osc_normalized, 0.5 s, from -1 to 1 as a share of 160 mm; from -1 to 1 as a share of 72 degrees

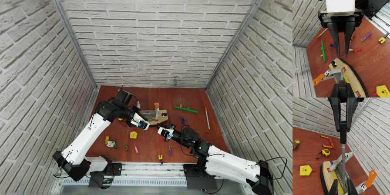R 191 -23 269, 56 81 -14, 72 -40 57, 14. L 196 58 326, 5 -75 -66, -69 44 -57, 11. Camera -107 56 915, 62 -1 -79, 1 -100 2

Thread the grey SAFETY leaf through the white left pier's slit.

[0.209, -0.667, -0.111, 0.113, 0.168, -0.086, 0.71, 0.066, 0.082, -0.054, 0.017, 0.151, 0.117, 1.00]
